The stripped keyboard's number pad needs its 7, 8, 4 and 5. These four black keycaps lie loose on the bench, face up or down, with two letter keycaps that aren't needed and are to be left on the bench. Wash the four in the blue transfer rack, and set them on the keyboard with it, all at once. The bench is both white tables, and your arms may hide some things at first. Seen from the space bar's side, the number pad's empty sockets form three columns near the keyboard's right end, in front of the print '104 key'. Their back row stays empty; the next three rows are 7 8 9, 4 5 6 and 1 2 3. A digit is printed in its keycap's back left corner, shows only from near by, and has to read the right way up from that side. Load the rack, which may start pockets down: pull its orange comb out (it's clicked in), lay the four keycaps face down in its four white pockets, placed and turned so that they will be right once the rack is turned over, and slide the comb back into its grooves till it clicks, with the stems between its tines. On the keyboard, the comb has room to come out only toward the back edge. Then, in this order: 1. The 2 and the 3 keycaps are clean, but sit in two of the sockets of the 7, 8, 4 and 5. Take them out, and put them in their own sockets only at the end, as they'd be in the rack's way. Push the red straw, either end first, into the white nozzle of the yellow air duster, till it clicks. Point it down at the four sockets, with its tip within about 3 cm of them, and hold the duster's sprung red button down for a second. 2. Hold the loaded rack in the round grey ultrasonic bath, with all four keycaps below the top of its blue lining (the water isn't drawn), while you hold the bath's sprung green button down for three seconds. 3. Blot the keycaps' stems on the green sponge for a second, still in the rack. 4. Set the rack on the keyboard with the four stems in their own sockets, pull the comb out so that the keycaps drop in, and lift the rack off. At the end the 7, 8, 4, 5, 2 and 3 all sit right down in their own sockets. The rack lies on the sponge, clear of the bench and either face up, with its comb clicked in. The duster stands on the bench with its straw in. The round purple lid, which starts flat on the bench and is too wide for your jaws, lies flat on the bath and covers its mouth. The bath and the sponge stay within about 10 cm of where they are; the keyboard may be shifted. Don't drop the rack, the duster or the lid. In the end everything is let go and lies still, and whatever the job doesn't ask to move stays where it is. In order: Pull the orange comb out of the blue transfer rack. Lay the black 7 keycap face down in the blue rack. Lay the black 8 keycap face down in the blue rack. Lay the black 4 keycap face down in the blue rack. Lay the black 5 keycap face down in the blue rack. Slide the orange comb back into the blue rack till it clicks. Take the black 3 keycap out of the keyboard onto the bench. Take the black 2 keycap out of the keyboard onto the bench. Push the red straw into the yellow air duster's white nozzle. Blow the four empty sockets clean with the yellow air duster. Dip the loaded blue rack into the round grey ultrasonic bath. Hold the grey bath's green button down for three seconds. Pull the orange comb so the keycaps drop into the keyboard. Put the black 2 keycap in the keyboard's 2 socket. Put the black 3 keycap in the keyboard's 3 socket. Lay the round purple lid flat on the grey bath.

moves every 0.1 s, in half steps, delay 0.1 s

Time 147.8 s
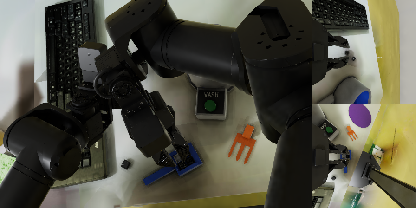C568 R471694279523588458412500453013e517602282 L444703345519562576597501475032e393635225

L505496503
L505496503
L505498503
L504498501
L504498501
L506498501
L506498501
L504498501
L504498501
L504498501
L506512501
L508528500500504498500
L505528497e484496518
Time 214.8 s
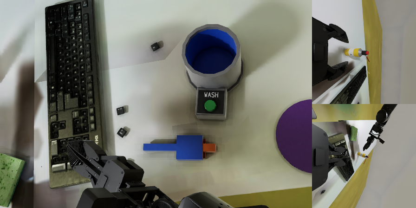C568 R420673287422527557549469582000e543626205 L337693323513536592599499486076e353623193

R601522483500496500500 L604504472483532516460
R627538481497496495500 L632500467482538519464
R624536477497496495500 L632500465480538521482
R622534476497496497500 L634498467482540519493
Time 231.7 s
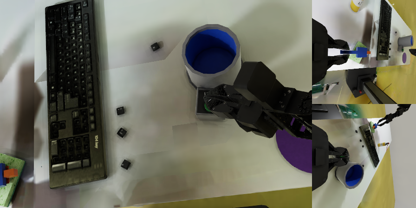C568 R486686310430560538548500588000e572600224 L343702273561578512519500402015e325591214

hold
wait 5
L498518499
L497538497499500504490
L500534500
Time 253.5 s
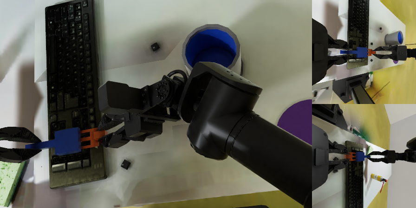C568 R426695295420559490488501599016e538624247 L392695291561579506511500401015e328595219

hold
hold
hold
R487500499
R477500497
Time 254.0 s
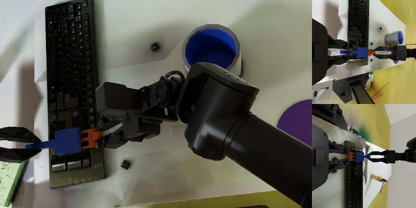C568 R425695294420560490488501599016e536625247 L392695291561579506511499401015e328595219

R470500497
R470500497
R477500497
R483500498
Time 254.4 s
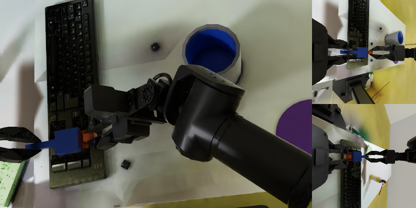C568 R420695294420560490488501599016e534626248 L392695291561579506511499401015e328595219

R487500497
R485500497
R485500495
R485498495
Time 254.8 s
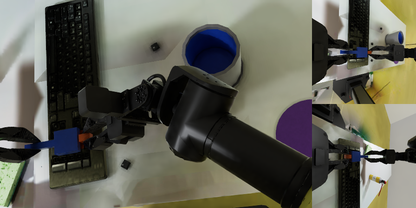C568 R418695294420560490488501599016e532626248 L392695291561579506511499401015e327595219

R491498498
R493498497 L504498499
R493496497 L504498499
R493496497 L504498499
R495496497 L504498499
R495496497 L506498499
R495496497 L506498499
R495496497 L504498499
R495496497 L504498499
R495498497 L504498499
R495498497 L504498499
R495498497 L506498499
R495498497 L506498499
R495498497500500500519 L504498499
R495498497500500500519 L504498499
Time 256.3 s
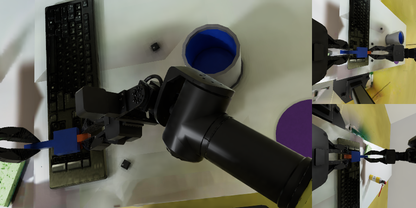C568 R417695294421560490488501599022e531627248 L392695291561579507511500401015e327595219

R495498497500500500516
R500500500500500500507
hold
hold
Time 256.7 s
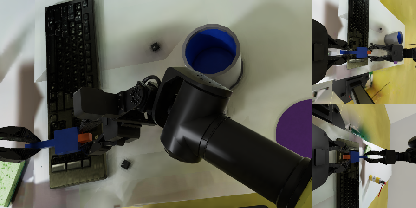C568 R417695293421560490488501599034e532626248 L392695291561579507511500401015e327595219

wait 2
R500464500 L495502497
R500430500 L488500494
R500444502 L448496481500498502490
R505482505 L408492468499494504490
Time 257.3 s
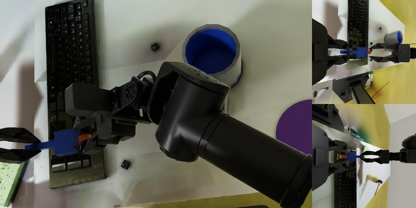C568 R416686293420559490488500599034e533626248 L388694288562578506511499401015e326591217

R509506502 L374500461500492508490
R507506503 L365502459500492508490
R507504503 L360516454497492507490
R506504501 L362524454499492506490
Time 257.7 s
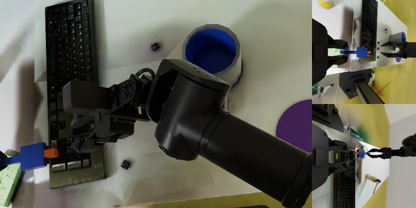C568 R416686293420559490488500599034e534626249 L367693281560579509514500401015e323585213

R506504501 L372536454497492507490
R506504501 L379542458497492507490
R506504501 L422552475499494504490
R506504501 L460562487499496504490
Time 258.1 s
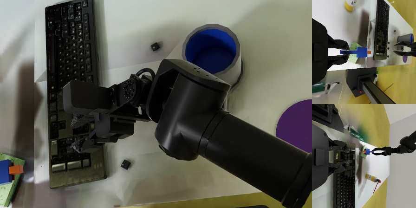C568 R416686293420559490488500599034e534626249 L345703273557581510518500402015e324588212

R504502501 L489542496
L490520502
L489506505500498502522e505512495
L490502502500498502522e503508493
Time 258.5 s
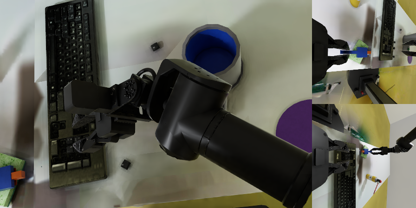C568 R416686293420560490488501599034e534625249 L345707272557581510518500402023e326593213

L491500504500498502519
L492500502500500502508
L494502501
L494500501
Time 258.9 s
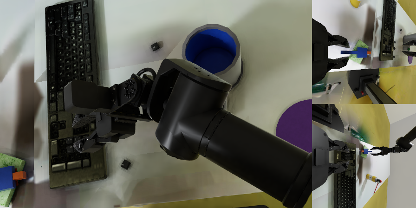C568 R417686293420560490488501599034e534625249 L345707272557581510518500402036e326594212

L492500502
L490500502
L490500502
L490500502
L492500502
L492500502
L492500502
L492500502
L490500502
L492500502
L492500502
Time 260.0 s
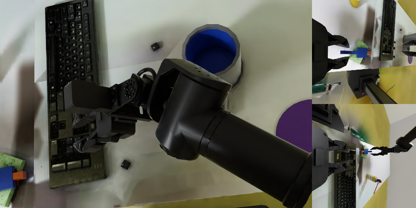C568 R417686293420560490488501599034e534625249 L345707273557582510518500402036e326594212

L494500501
L494500501
L494500501
L494500501
L494500501
L494500501
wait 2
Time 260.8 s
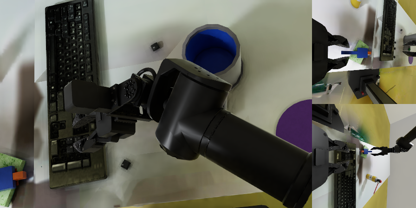C568 R417686293420560490488501599034e534625250 L344708273556582511519500402036e326594212

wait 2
R529520534504496489492
R559538568505492476492
R572546590506490472494
R569548587506490472500
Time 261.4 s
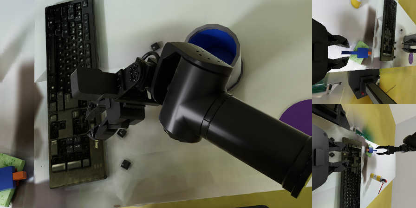C568 R426693304430570487483500598027e532622255 L344708273556582511519500402036e326594212

R547552559506494480500
R524556533504496489500
R510538508
R502514501
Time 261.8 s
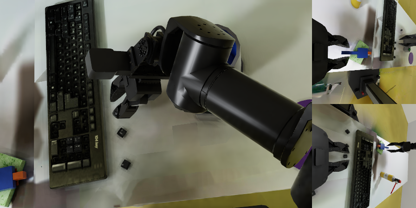C568 R433702312437577487479500598027e529620262 L344708273556582511519500402036e326594212

hold
hold
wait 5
R501516498
R505534495
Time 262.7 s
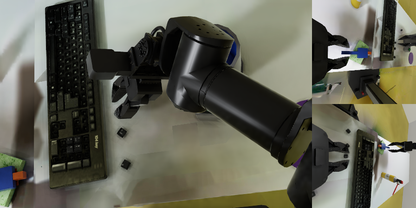C568 R433703312437577487479499598027e527620262 L344708273556582511519500402036e326594212

R505532495
R504520493
R500506498
R501504498
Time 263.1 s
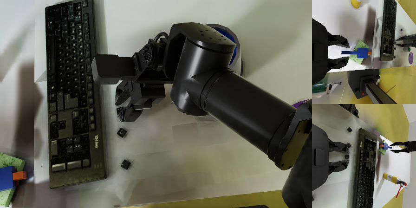C568 R434707312437577487479500598027e526621262 L344708273556582511519500402036e326594212

R500502498500500500495
R500502498500500500495
R500502500500500500492
R500502500500500500492
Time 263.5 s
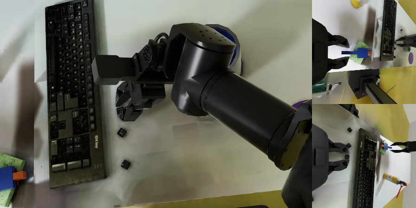C568 R434707312437577487479500598020e526621262 L344708273556582511519500402036e326594212

R500502500500500500492
R500500500500500500492
R500500500500500500493
R500500500500500500494
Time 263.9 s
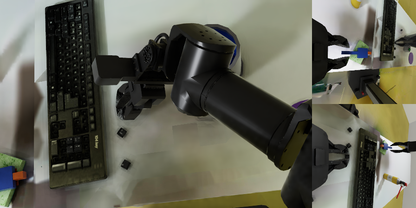C568 R434707312437577486479500598015e526621262 L344708273556582511519500402036e326594212

R500500500500500500495
R500500500500500500495
R500500500500500500506
hold
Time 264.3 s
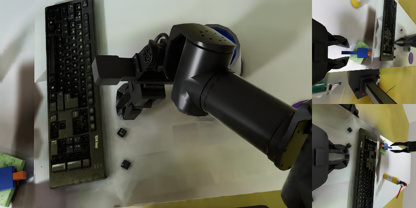C568 R434707312437577486479500598015e526621262 L344708273556582511519500402036e326594212

hold
hold
R500488500
R500478500
R481454488
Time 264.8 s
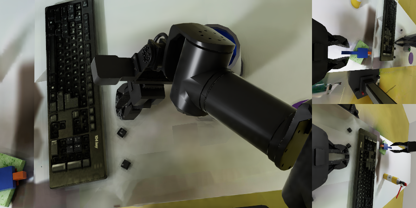C568 R433705311438577487479500598015e527621261 L344708273556582511519500402036e326594212

R462436476500504500500
R418440447500506502500
R393458428500508502500
R375478412499506504500
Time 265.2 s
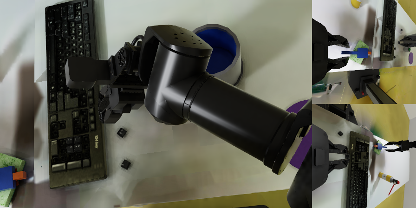C568 R417695302438578491485500599015e523623259 L344708273556582511519500402036e326594212

R378496415499506504500
R415522435499506502500
R445538455
R483538481
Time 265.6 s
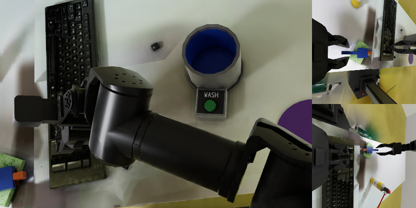C568 R401698291436576493488499599015e514627255 L344708273556582511519500402036e326594212

R496520491
R502508501
hold
hold
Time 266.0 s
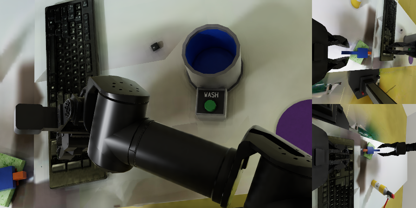C568 R401701290436577492488500599015e512628254 L344708273556582511519500402036e326594212

hold
R499504496
R501506494
R501504494
hold
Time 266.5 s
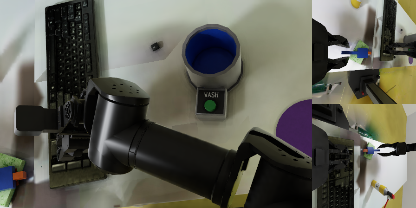C568 R401701289436576492488500599015e512628253 L344708273556582511519500402036e326594212

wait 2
R502502500
R502504500
R502504501
R504506501
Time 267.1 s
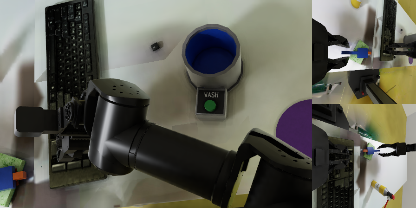C568 R401702289436576492488500599015e512628253 L344708273556582511519500402036e326594212

R502506501
R502506500e505494513
R502506500e506492515
R505506505
